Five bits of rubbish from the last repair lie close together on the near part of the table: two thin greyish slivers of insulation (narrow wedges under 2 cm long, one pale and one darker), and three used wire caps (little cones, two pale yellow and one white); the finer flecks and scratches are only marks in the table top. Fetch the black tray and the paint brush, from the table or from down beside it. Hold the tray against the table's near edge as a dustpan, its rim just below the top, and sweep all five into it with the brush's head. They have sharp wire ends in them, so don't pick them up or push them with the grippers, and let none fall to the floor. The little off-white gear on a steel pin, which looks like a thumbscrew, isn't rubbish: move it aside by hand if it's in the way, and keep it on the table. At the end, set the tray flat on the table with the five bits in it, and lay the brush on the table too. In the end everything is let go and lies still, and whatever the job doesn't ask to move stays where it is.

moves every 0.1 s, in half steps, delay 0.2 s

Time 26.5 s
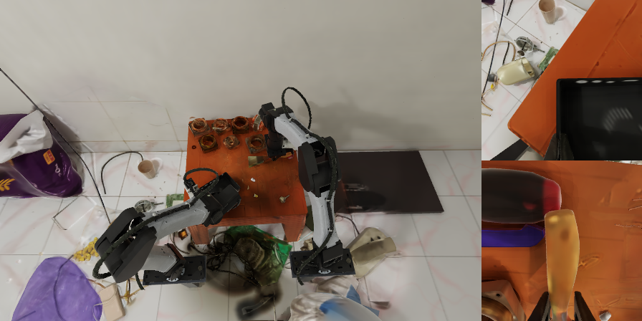C559 R530725389504600501521500402023 L460724336462577551583505555003

R480464530507440481490 L562478467513540482497
R479464532509442482490 L563480465512538484497
R478466533509442482490 L564482464510536483497
R477466531510442483490 L564484464511534481497
R474466528513442482490 L559488463510526480497
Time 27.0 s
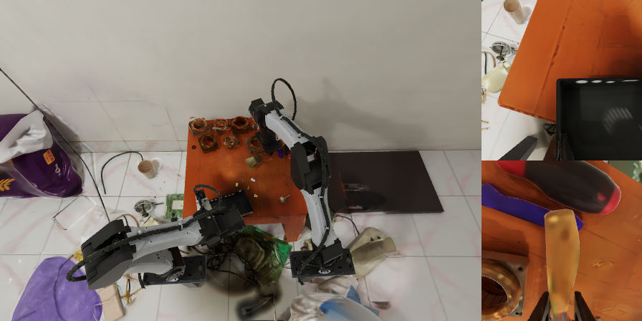C559 R526722393512599506553499415023 L470724325481577561597504526003

R468466525515442483490 L558488465511520478497
R463464527516442484490 L557492467509514477497
R458462531522442487490 L554498469509510477497
R456462530522442490490 L547510477508506479497
R457460528524442491490 L547518484509502477498
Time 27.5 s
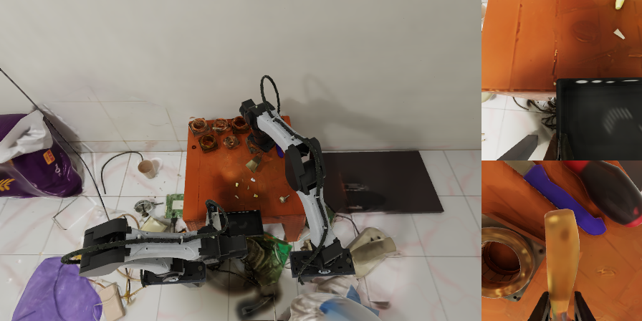C559 R522721394518597514578494438023 L477727315495577563600503504003

R459454522525446494490 L545526495507498476498
R459442522527450498490 L546526502508496472498
R460430525531458502490 L547522507509494470497
R463426527530464504490 L549516508509494470498
R466430526527472505490 L551508508509494470497
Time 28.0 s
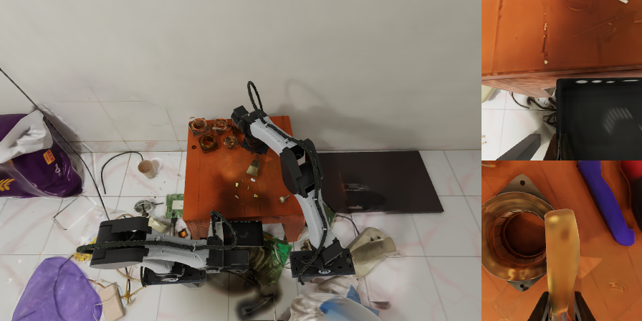C559 R517724394518596522593491465023 L477735312495577563600506501003

R471436525526476504490 L550504509508496472497
R473440521523480504490 L548500510508496472498
R474438520523482504490 L544500508507496474498
R472436520524482507490 L541500509508496475498
R473434519524482507490 L541500509507496476497
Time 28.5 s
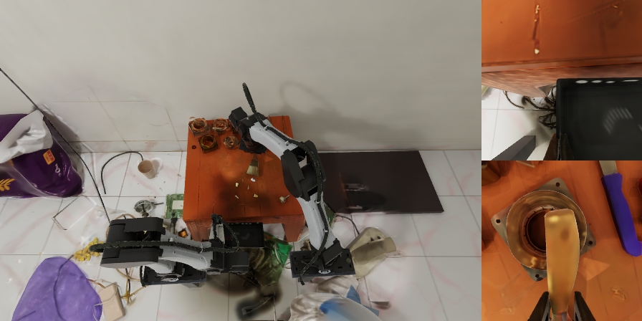C559 R514723394515595528597491478023 L478740312496577563600504501003

R475434518522486506490 L540496510507496476498
R476436521521490508490 L543488510507496476498
R479438520521494508490 L541484509507496476498
R481438519518496509490 L539484509508496479498
R482438517518496509490 L537484508508496479498
